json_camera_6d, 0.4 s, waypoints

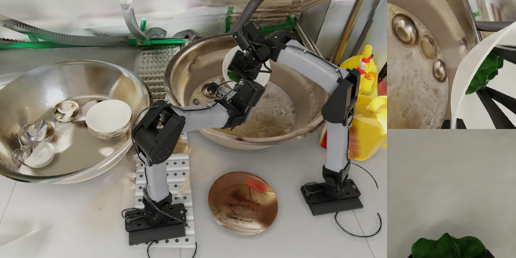R 159 -207 1075, -25 11 96, 86 48 17, 53. L 159 -134 1048, 7 -48 87, 39 -79 -47, 6. Camera 944, 0 -66 -75
{"right": {"position": [0.159, -0.207, 1.075], "rotation": [0.443, -0.870, 0.215, 0.861, 0.480, 0.168], "gripper": 0.053}, "left": {"position": [0.159, -0.134, 1.048], "rotation": [-0.919, -0.372, -0.129, 0.387, -0.792, -0.471], "gripper": 0.006}}

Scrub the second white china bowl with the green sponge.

{"right": {"position": [0.205, -0.242, 1.102], "rotation": [0.445, -0.889, 0.107, 0.889, 0.453, 0.069], "gripper": 0.050}, "left": {"position": [0.167, -0.123, 1.050], "rotation": [-0.893, -0.436, -0.107, 0.436, -0.784, -0.442], "gripper": 0.000}}
